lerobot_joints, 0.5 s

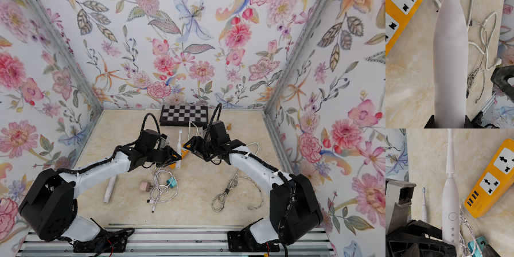R joints 25 89 62 -18 -33 49, 337 -47 166, 31 74 -59, -1 -62 -78, 55. L joints -32 93 59 -12 32 -52, 307 6 128, 21 -76 -62, 2 -63 78, 23. Camera -57 -57 796, 63 -1 -77, 0 -100 1
{"right_j1.pos": 25.0, "right_j2.pos": 89.2, "right_j3.pos": 62.0, "right_j4.pos": -17.6, "right_j5.pos": -32.9, "right_j6.pos": 48.5, "right_grip.pos": 61, "left_j1.pos": -32.1, "left_j2.pos": 93.3, "left_j3.pos": 58.7, "left_j4.pos": -12.2, "left_j5.pos": 32.0, "left_j6.pos": -52.4, "left_grip.pos": 25}

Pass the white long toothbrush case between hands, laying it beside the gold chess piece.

{"right_j1.pos": 28.9, "right_j2.pos": 95.3, "right_j3.pos": 62.9, "right_j4.pos": -9.2, "right_j5.pos": -29.3, "right_j6.pos": 52.2, "right_grip.pos": 61, "left_j1.pos": -32.3, "left_j2.pos": 93.3, "left_j3.pos": 58.7, "left_j4.pos": -12.2, "left_j5.pos": 32.1, "left_j6.pos": -52.2, "left_grip.pos": 0}
